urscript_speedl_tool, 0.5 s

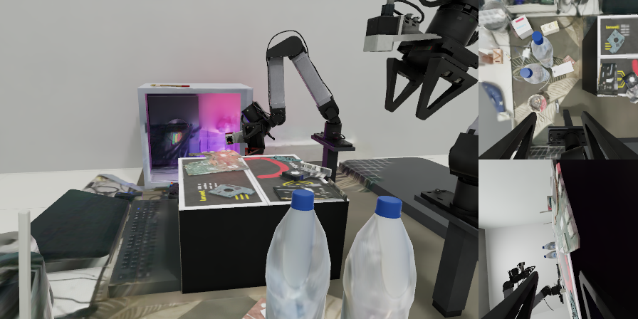R 29 270 1065, -37 18 -91, 15 98 13, 61. L 253 59 491, -41 91 -6, -16 -1 99, 68. Camera 507, 0 29 96, 100 -1 0

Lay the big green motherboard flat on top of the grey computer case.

speedl(in_tool([0.052, 0.033, 0.037, 0.00, -0.01, -0.01]), a=5) # right
rq_move(90) # right
speedl(in_tool([0.000, 0.000, 0.000, 0.00, 0.00, 0.00]), a=5) # left
rq_move(64) # left
